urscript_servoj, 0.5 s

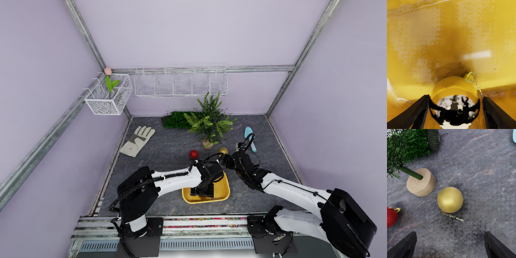R joints 35 74 31 2 19 39, 313 -156 90, 77 13 -62, -8 -95 -31, 80. L joints -62 103 68 -52 5 -55, 136 8 37, -7 -9 -99, -13 -99 9, 65. Camera -52 56 791, 64 -1 -77, -2 -100 0
servoj([0.6095, 1.2886, 0.5330, 0.0377, 0.3292, 0.6765]) # right
rq_move(37) # right
servoj([-1.0906, 1.7996, 1.1797, -0.8989, 0.0914, -0.9614]) # left
rq_move(77) # left

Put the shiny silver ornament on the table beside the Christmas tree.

rq_move(36) # right
servoj([-1.0917, 1.8002, 1.1509, -0.8631, 0.0829, -0.9614]) # left
rq_move(116) # left
